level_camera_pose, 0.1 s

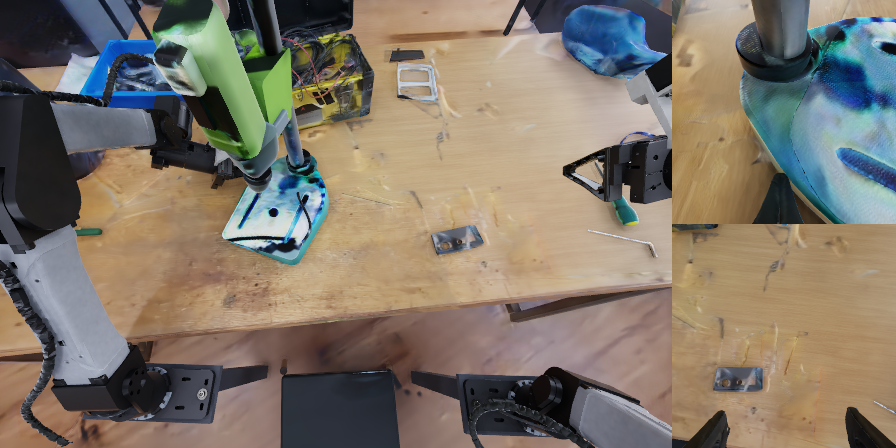R 350 317 235, -17 79 59, 97 2 25, 75. L -189 531 384, 81 57 12, 10 6 -99, 0. Camera 557, -1 90 43, 100 1 0
R587579309483579559597502525075 L453633346581557512510506401000

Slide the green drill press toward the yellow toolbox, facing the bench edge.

R577581312472569567594504534076 L447632346583553515518500402000
